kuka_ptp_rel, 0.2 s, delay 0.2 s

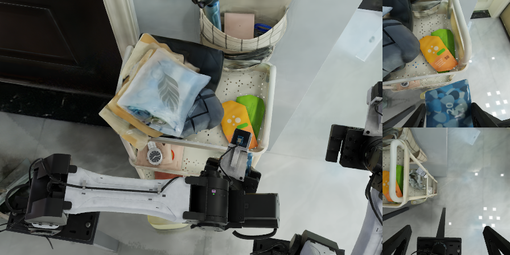R joints -14 62 84 -85 -6 -13, 208 -321 507, 46 1 -89, 1 -100 -1, 94. L joints -84 108 97 -64 -39 -71, 149 -107 410, 65 -14 -75, -16 -99 5, 59. Camera -78 -53 1299, 32 5 -95, 16 -99 0

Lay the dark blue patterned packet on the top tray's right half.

R: GRIP(94.4)
L: PTP_REL {A1 2.62, A2 3.15, A3 4.82, A4 -0.81, A5 0.39, A6 0.84}
L: GRIP(55.7)
